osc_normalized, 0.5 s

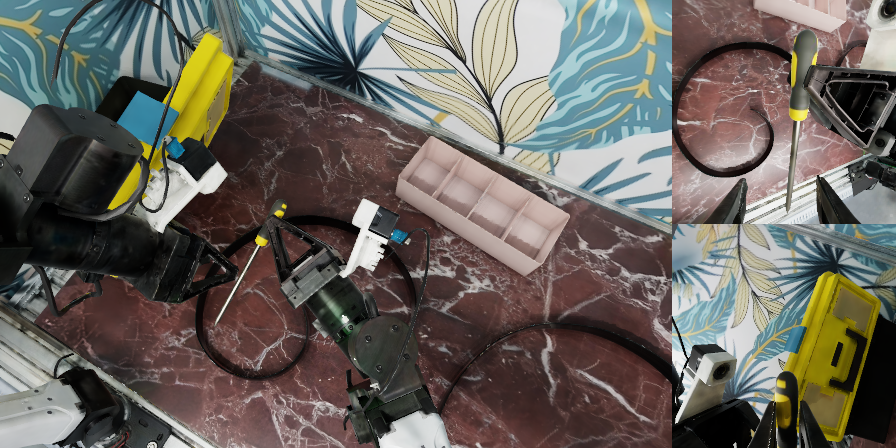R 312 142 295, 36 91 20, 36 6 -93, 15. L 239 179 299, 38 -44 -81, -13 -90 43, 48. Camera 166 -20 748, 36 21 -91, 48 -88 -1

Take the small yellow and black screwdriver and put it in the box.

[-0.001, -0.002, 0.008, 0.003, -0.001, 0.000, 1.00, 0.000, -0.001, 0.001, 0.000, 0.000, 0.000, -0.01]
